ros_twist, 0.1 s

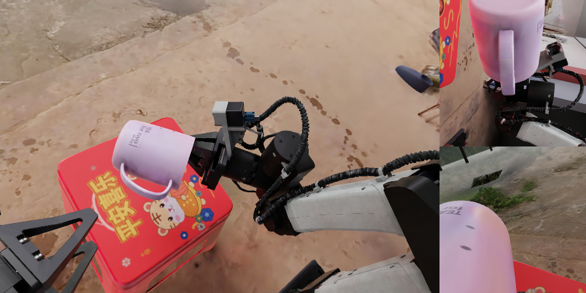R 369 -153 138, 77 64 -5, 60 -74 -30, 6. L 284 30 199, 25 -94 -22, 18 -18 97, 78. Camera 202 13 544, 26 -48 -84, -55 -79 28

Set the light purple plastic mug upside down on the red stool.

right_twist: {linear: {x: 0.000, y: 0.000, z: -0.004}, angular: {x: -0.01, y: 0.01, z: 0.02}}
right_gripper: {position: 0.000}
left_twist: {linear: {x: 0.000, y: 0.000, z: 0.000}, angular: {x: 0.00, y: 0.00, z: 0.00}}
left_gripper: {position: 0.078}
